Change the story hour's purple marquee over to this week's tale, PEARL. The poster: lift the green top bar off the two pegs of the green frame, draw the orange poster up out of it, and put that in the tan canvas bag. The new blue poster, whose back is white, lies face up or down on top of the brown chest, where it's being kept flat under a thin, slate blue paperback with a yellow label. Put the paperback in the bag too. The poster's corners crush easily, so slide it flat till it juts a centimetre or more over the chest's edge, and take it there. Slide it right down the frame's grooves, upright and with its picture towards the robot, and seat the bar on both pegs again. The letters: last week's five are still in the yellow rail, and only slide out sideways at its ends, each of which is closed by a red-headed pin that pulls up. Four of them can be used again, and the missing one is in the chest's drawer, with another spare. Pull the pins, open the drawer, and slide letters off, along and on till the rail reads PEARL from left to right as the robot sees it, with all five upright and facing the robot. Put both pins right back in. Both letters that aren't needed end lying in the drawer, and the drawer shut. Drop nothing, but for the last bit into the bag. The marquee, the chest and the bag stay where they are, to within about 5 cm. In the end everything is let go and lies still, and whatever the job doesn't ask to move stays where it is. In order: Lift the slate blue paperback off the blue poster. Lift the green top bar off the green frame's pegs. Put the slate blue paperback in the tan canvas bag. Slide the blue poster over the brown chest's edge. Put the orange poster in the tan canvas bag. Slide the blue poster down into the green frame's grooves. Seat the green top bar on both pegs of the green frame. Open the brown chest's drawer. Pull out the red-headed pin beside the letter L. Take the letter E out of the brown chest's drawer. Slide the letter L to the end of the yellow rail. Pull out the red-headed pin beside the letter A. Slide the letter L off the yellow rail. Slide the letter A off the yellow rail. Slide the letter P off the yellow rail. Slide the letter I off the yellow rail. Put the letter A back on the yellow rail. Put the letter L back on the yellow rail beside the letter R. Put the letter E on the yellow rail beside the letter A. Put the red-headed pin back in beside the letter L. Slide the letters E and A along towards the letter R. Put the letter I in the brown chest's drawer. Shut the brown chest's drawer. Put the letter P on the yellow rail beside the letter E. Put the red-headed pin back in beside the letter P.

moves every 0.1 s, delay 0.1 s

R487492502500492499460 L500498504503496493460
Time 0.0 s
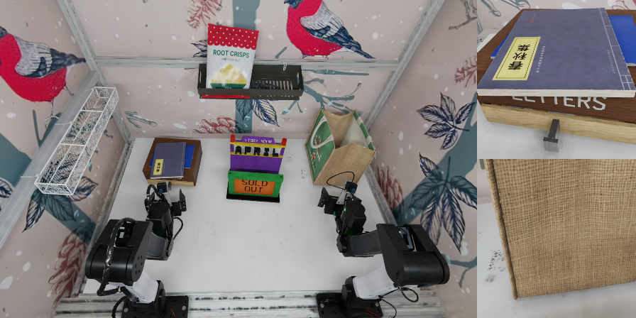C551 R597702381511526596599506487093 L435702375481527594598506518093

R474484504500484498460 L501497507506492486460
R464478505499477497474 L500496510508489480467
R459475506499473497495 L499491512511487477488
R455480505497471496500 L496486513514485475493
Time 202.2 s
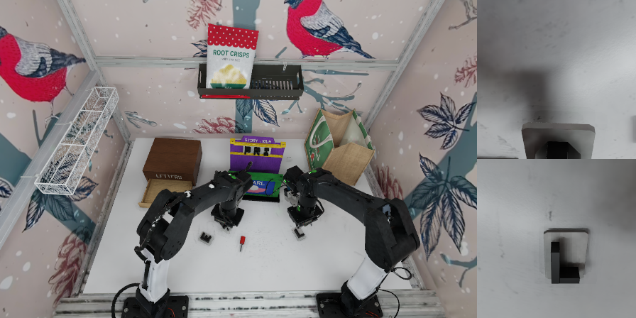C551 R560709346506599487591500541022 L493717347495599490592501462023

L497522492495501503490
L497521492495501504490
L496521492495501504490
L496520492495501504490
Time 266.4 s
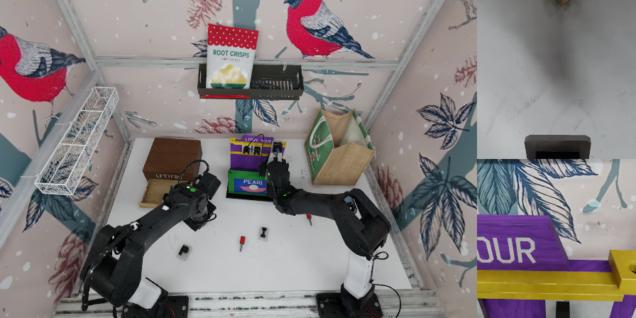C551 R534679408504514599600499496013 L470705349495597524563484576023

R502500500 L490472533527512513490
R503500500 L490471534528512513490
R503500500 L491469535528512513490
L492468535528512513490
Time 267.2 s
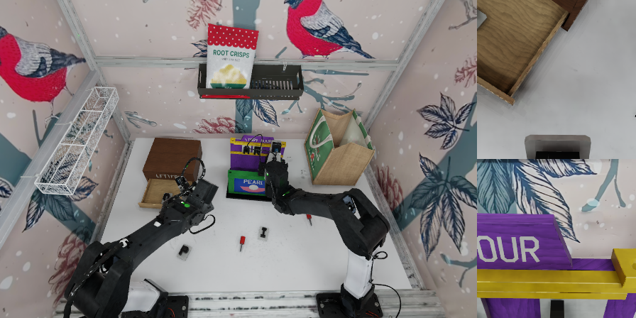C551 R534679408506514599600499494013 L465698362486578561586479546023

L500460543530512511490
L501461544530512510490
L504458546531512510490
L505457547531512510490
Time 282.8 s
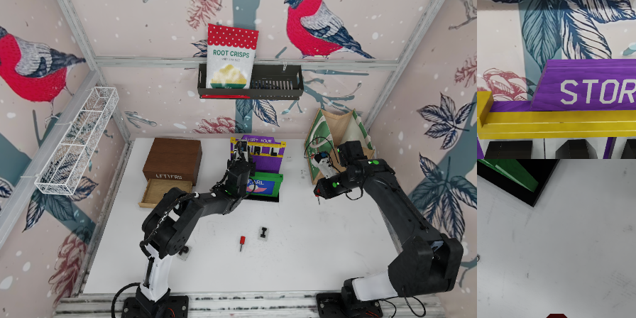C551 R571681367468590530588517545016 L508679409509513599600499491032

R482453520530487514490 L509502502
R481451521530487514490 L506502503
R479450527531487514490 L502501503
R478448531531487513490 L502501503
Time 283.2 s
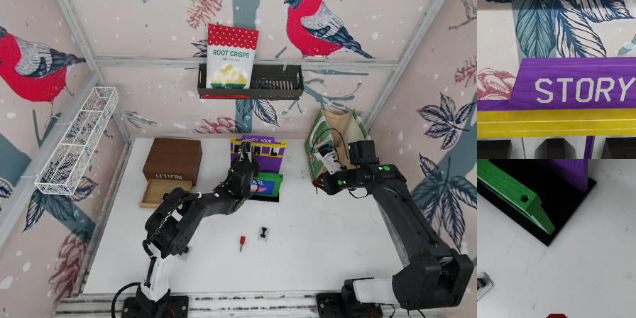C551 R568671371454577544581517556016 L510679409509513599600499491032

R481455526526490511490 L502501503
R479457529524491510490 L502501503
R476457533524491511490 L502501502
R476458535523491510490
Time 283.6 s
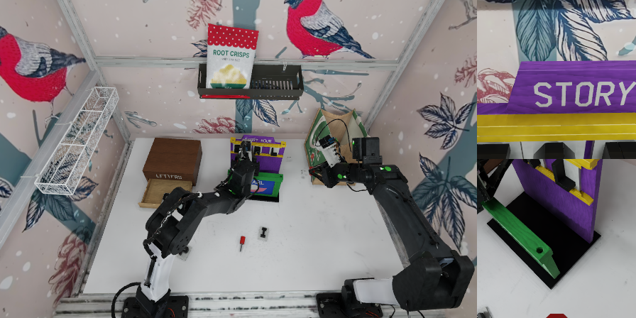C551 R563664377443564552575513565016 L510679409509513599600499492032

R474458540522492510490
R471456542522493509490
R469455544521493509490
R476461532518495508490
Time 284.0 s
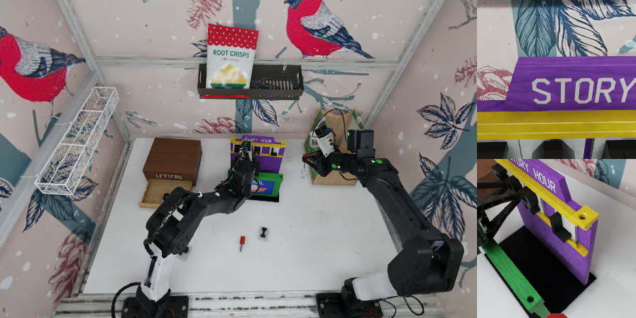C551 R558660388437554556570510570016 L511680409508514599600499492032

R477462532517495508490
R476463533517495508490
R473462537517494508490
R474469536516495508490
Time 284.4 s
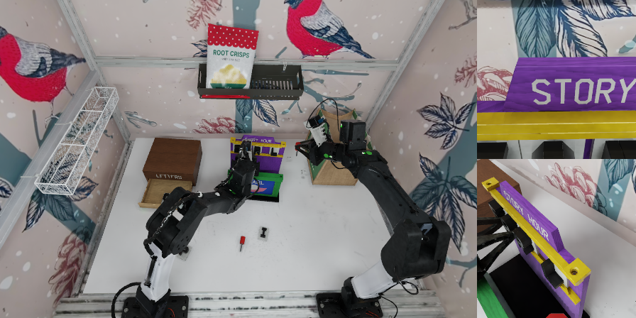C551 R552656398433546558567506574016 L511679409508514599600499492032

R477474531515496507490
R481475523513496507490
R485479516512497506490
R488481511510497505490
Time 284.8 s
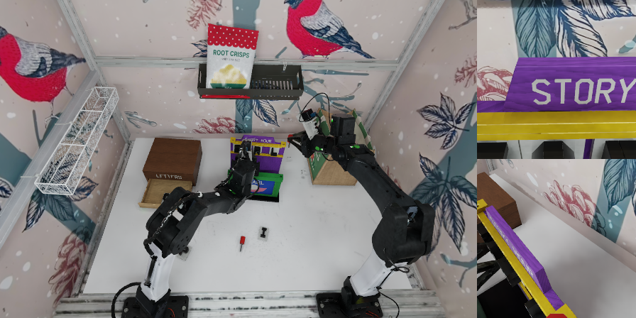C551 R547657407430541558566505575016 L511679409508514599600499492032

R489484508509498504490
R489488506507498504490
R489491505506498504490
R490491504506498504490
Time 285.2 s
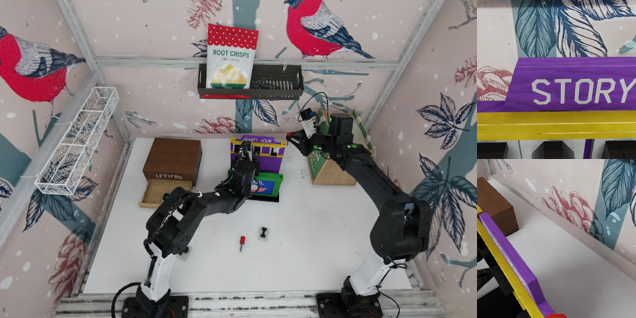C551 R547658409430539559565503576016 L511679409508514599600499492032

R491489502506498503490
R492488501506498503490
R492484501506498503490
R492481501507498504490
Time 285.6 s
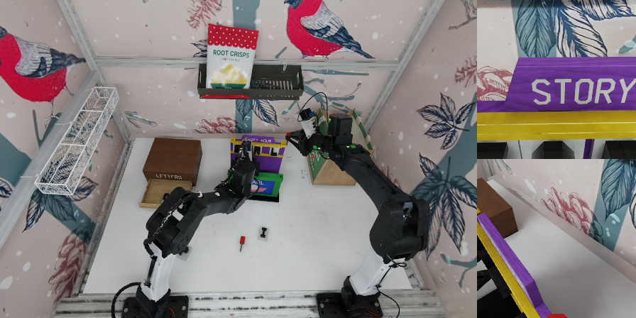C551 R546658410429539559565503576016 L511679409508514599600499492032

R492480501507498504490
R492481501507498503490
R492481500507498503490
R492481500507498503490
R492481500507498503490
R492481500507498503490
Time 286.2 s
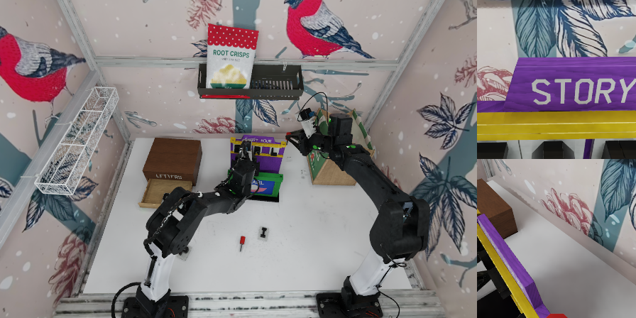C551 R546658410429538560565503576016 L511679409508514599600499492032

R493482500506498503490
R494485499505498503490
R498488500504499502490
R500491500
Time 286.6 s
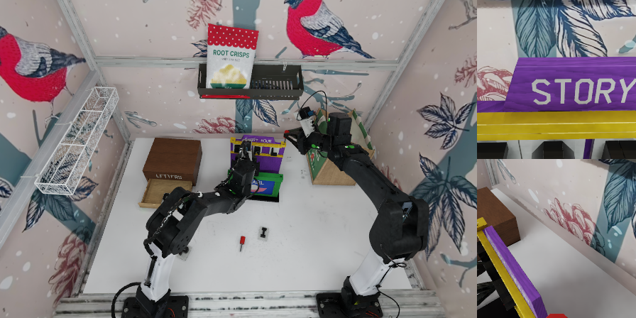C551 R544655410427534560564501577016 L511679409508514599600499492032

R501494499
R501496499
R502497499
R502497498
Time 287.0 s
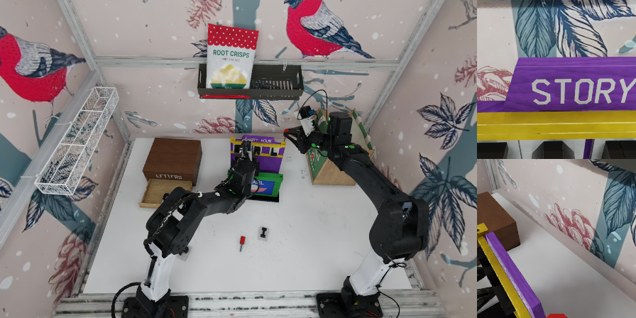C551 R544654410427533560564501577016 L511679409508514599600499492032

R501497498
R501498499
hold
R501502500
R501503500
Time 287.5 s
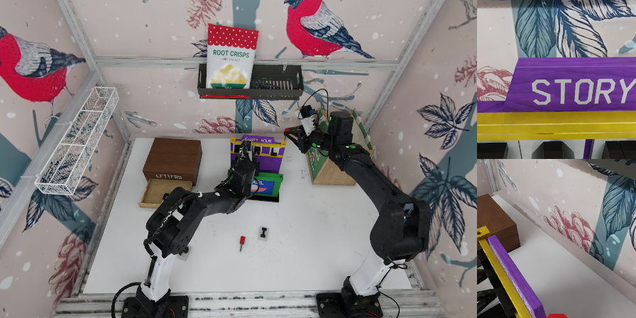C551 R544653410427532560564500577016 L511679409509514599600499492032

R501503500
R501503500
R501503500
R500503500
R500502500
R500502500
R501502500 L498496492501500499500
R501502500 L496492485502500498500
R500502500 L490494484501500499506
R500502500 L482494486500499499506
R500502500 L476489493500498499500
L476487496
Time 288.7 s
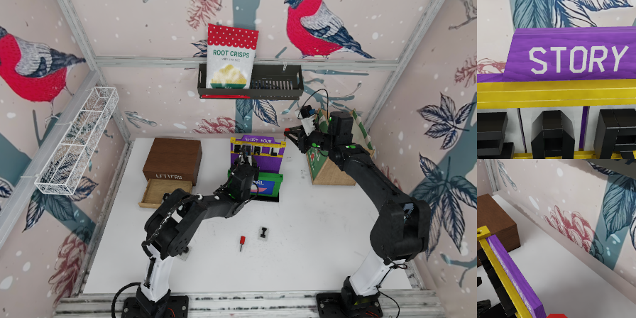C551 R544653410427532560564500577016 L510682406510515598600500490037

L476490498500498499500
L478494498
L482495497499499500500
L484494497
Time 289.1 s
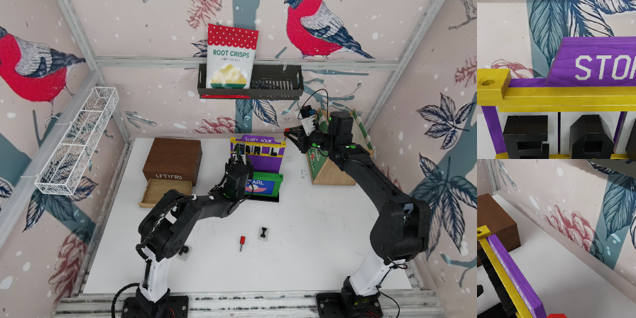C551 R544653410427532560564500577016 L505681406507515599600500493037

L484493497
L484494497499499500500
L487495496
L491495496
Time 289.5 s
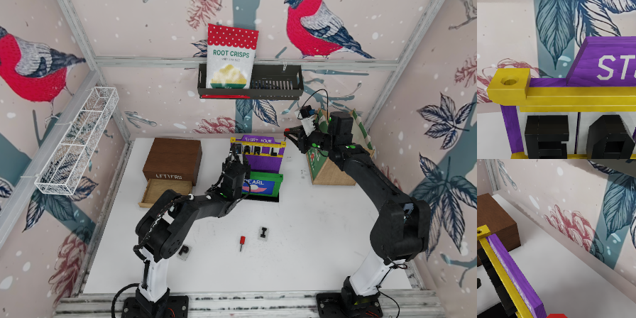C551 R544653410427532560564500577016 L502680406506516599600500494037

L493496496
L494497497
L494497497
L494497497
L494497496
L494497496
L494497497
L495497498
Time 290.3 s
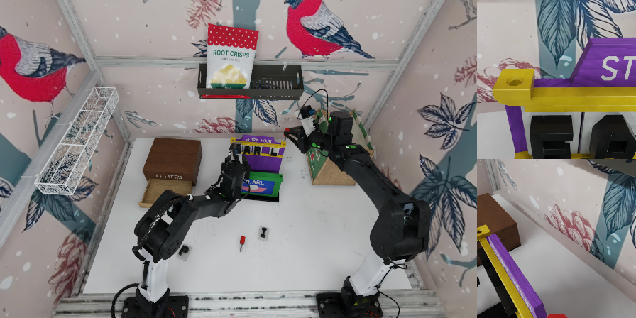C551 R544653410427532560564500577016 L501680406506516599600500494037

L497499499
L499502499
L500503499
hold
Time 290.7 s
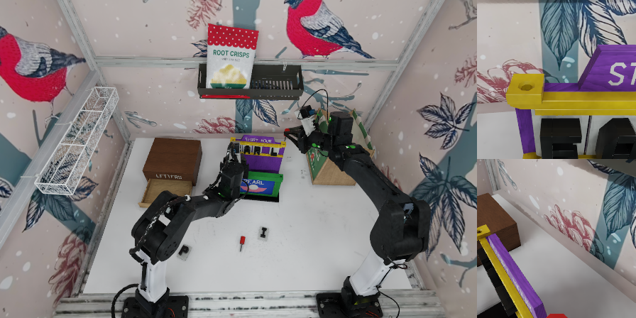C551 R544653410427532560564500577016 L500679406506516599600500494037

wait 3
L501502504
L503505508
L502505510
L502505512
L503505514
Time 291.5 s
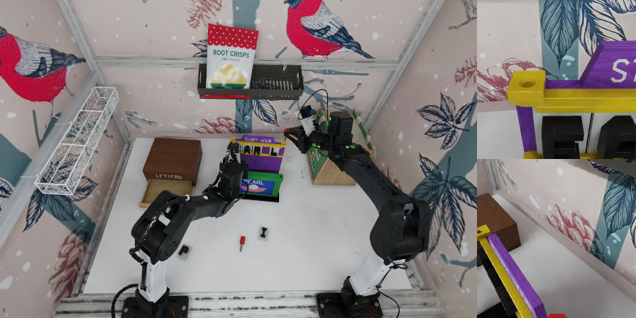C551 R544653410427532560564500577016 L500680406506517598600500494037

L504504514
L504505514
L504505513
L504507513
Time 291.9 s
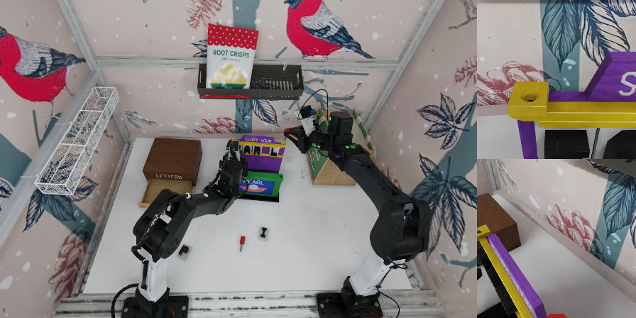C551 R544653410427532560564500577016 L500679408506516599600499494037

L504508513
L504508511
L504508509
L505507506499500501494
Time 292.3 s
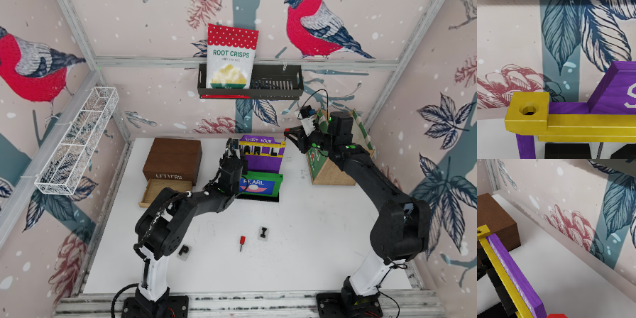C551 R544653410427532560564500577016 L500679410506515599600499494037

L507507505499500501494
L508506505
L509506505
L510506505
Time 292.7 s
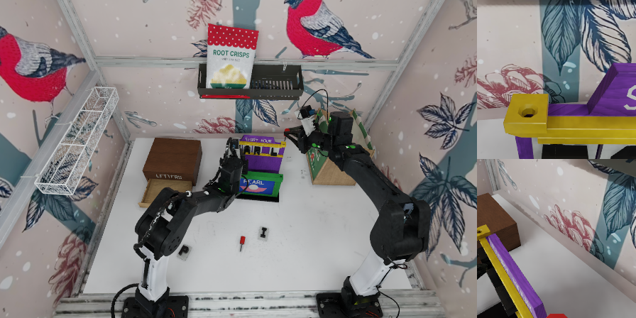C551 R544653410427532560564500577016 L500679410506516599600499494032

L512508505499501501500
L514509504
L515510503
L516509503
